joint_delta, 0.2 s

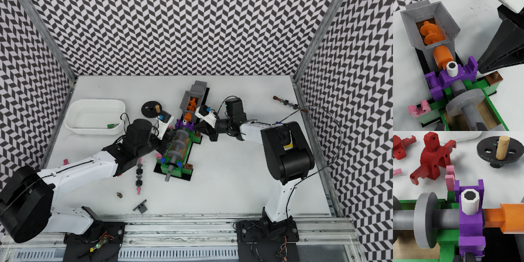R joints 17 109 58 7 -52 -34, 379 -53 86, 20 88 -43, 97 -24 -5, 0. L joints -39 80 41 9 0 1, 322 44 146, 66 -56 -49, -64 -76 0, 22. Camera -119 -39 880, 52 -1 -85, -1 -100 1

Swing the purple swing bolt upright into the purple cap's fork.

R508496507519523504500 L500500500500500500499
